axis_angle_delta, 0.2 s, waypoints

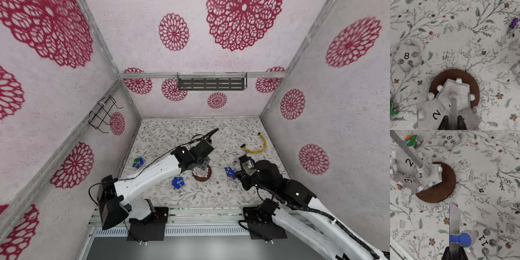R 160 -156 179, 49 51 -71, 57 -80 -19, 8. L 237 16 194, 44 -30 -85, -55 -83 1, 10. Camera -56 59 799, 64 0 -77, 0 -100 0

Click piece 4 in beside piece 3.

right position: 0.0 0.0 0.0; rotation: 0.02 1.00 0.07 0.1; gripper: 0.0
left position: -0.3 -0.2 0.1; rotation: 0.03 -0.04 -1.00 15.5; gripper: 0.0
